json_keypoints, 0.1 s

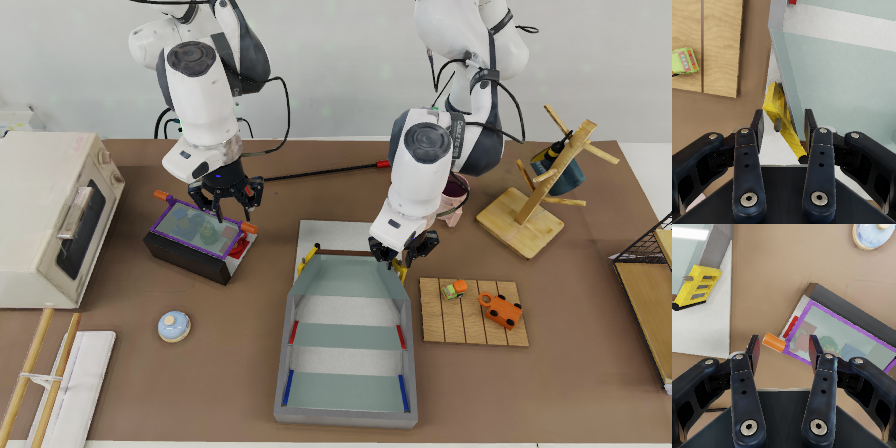R 548 -202 190, 8 1 -100, 10 -100 0, 50. L 607 135 106, 1 0 -100, 11 -99 0, 38. Camera 1060 -9 886, -58 1 -82, 1 100 1
{"right": {"points": [538.3, -202.6, 309.4, 545.0, -166.9, 189.8, 551.8, -236.6, 189.9]}, "left": {"points": [605.6, 134.5, 225.6, 610.7, 106.0, 105.6, 604.0, 163.9, 105.7]}}

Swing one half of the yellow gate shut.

{"right": {"points": [538.3, -202.8, 309.4, 545.1, -167.2, 189.8, 551.8, -236.4, 189.8]}, "left": {"points": [610.8, 109.5, 224.9, 610.0, 80.7, 104.8, 612.7, 138.8, 104.9]}}
